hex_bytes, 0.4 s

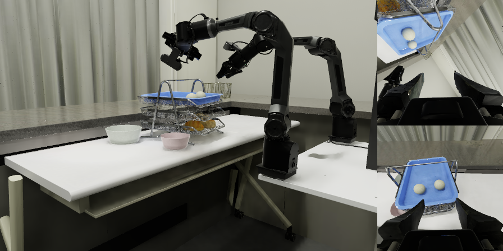R 152 14 1343, -64 60 48, 61 2 79, 65. L -29 -76 1191, -7 20 98, -85 -53 5, 71. Camera 301, 0 18 98, 100 0 0

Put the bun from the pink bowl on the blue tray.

7F77FA8018027FE7F8563800800800800800800477
